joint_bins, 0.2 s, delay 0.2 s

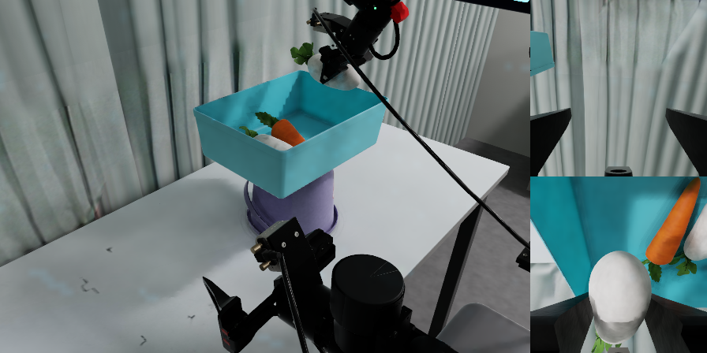R joints 9 109 113 -62 3 7, 469 -182 327, 53 3 -85, -4 100 1, 44. L joints 2 3 1 1 -1 -3, 246 264 261, 100 5 -3, -5 100 -6, 96. Camera -70 522 648, 61 -58 -54, -69 -72 -1

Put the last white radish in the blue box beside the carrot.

127 128 129 127 128 127 80 128 128 128 128 128 128 255
